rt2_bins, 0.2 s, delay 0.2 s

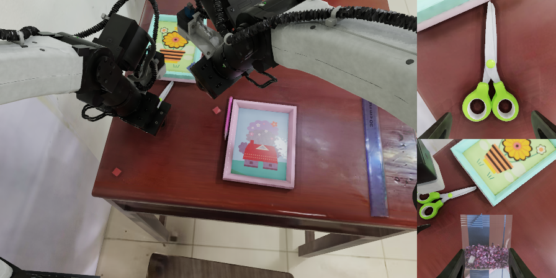R 407 36 94, 31 37 -88, 76 -65 0, 49. L 350 175 26, 21 -9 -97, -39 -92 0, 90. Camera 53 0 564, 42 6 -90, 7 -100 -3

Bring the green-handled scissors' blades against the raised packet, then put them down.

0 128 128 128 128 128 128 152 128 128 124 128 128 128 14
